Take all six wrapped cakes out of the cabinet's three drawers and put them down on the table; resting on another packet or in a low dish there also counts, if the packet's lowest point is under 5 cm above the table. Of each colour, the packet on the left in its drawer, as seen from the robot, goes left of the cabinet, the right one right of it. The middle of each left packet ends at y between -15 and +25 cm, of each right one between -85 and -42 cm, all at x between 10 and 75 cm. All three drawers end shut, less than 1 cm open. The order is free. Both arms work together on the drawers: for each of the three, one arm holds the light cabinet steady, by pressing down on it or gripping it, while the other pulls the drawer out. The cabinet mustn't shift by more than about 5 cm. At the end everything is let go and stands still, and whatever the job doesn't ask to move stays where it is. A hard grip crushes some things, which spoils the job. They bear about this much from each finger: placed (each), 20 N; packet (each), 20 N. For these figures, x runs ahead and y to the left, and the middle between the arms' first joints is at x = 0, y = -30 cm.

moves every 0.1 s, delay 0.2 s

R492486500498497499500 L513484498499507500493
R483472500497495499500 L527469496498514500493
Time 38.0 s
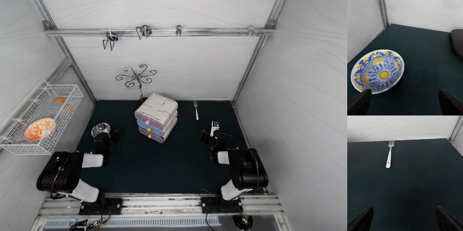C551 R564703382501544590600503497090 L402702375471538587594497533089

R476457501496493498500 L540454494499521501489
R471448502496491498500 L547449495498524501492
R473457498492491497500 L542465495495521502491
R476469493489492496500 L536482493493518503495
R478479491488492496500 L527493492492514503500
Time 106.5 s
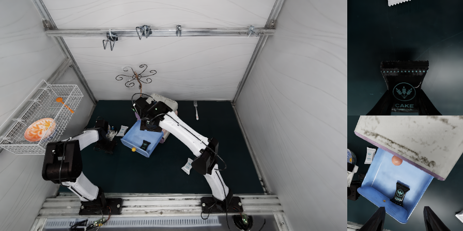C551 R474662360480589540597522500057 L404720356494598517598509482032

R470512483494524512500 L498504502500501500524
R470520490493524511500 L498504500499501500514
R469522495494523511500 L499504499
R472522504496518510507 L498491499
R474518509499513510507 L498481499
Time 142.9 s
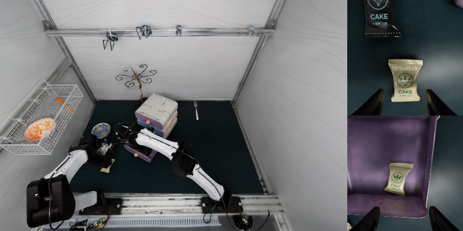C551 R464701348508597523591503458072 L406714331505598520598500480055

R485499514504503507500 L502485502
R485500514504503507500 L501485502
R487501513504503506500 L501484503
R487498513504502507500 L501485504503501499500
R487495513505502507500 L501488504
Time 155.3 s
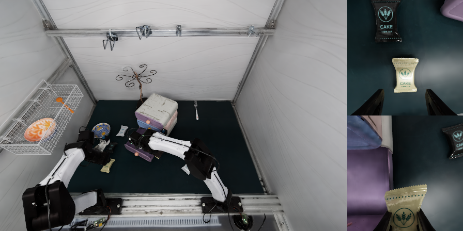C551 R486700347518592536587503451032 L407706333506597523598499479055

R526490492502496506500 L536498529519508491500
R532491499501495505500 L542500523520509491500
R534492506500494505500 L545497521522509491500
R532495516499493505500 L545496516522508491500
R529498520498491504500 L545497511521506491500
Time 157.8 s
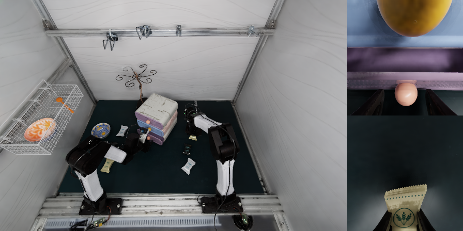C551 R539718386511596524597494477032 L464719375539555574589498454055

R492504505503498505525 L509485512507500497500
R493502503502498504525 L508488510506500497500
R494501502502498504514 L508488510506500497500
R494500502501498504500 L508488510506500497500
R494485502501498504500 L501488497505500498500
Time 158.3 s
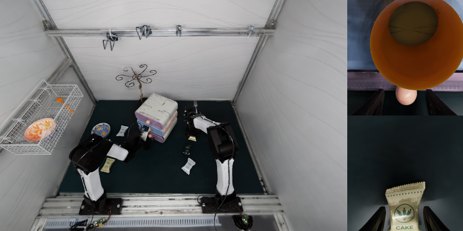C551 R539721387510596526597496478056 L465718378540552576589498455055

R494471502501498504500 L494488484504500498500
R494459502502498504500 L488487475503500499500
R493453504503498505500 L485485472
R494453502503498505500 L488483477
R495463501503498505500 L492488485
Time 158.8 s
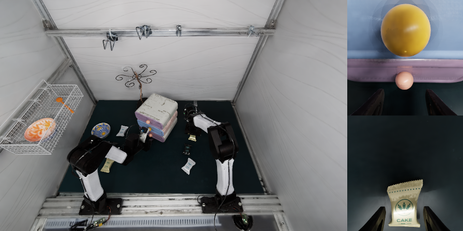C551 R539717387511596524597495478056 L464715375540549577589499455055

R495460499502499504500 L490488480
R496453498502499504500 L486484474
R495457500503499504500 L487488476
R495467500504499505500 L492497483497500502500
R496480497503499504500 L494511489494500503500
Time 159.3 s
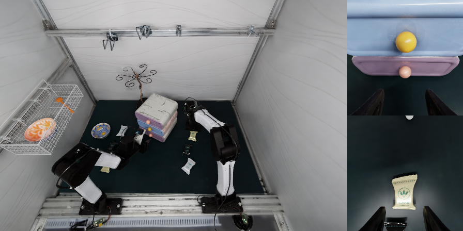C551 R538705388511596524597495478056 L461706369541544580589499455055

R496486498502499504500 L494517488493500504500
R495486500503499504500 L495515489494501503500
R495486501503499505500 L495513490495501502500
R495487502503499504500 L496509492496500502500
R496489502503499503500 L498504495
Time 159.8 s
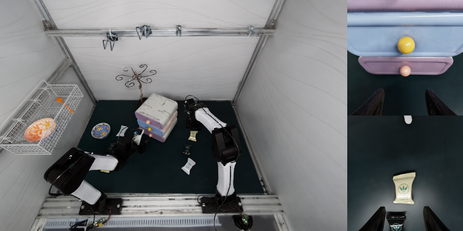C551 R538702387510596524598495478056 L460706367541545579589499455055

R497494502
R499498502 L500498500
R499500502
R500500502
R500500502
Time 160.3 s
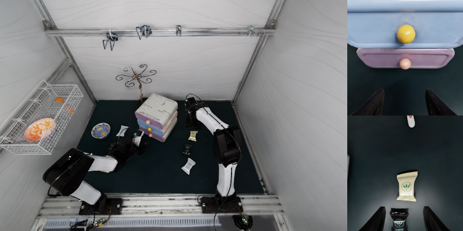C551 R537699387507596526598499479056 L459707365540548578589499455055

R500500502
R500500502
R500500502
R500500502
hold
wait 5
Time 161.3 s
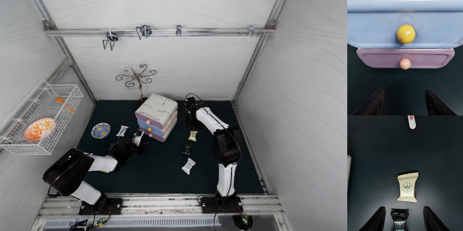C551 R537698388507596527598499479056 L459707365540548578589499455055

hold
hold
hold
hold
hold
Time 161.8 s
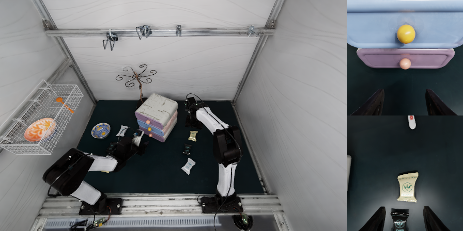C551 R537698388507596527598499479056 L459707365540548578589499455055

hold
hold
hold
hold
hold
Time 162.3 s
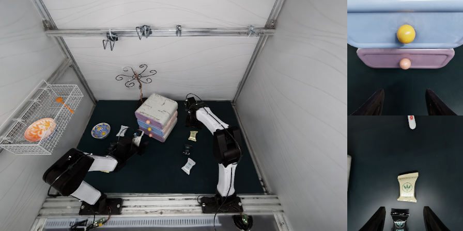C551 R537698388507596527598499479056 L459707365540548578589499455055

done
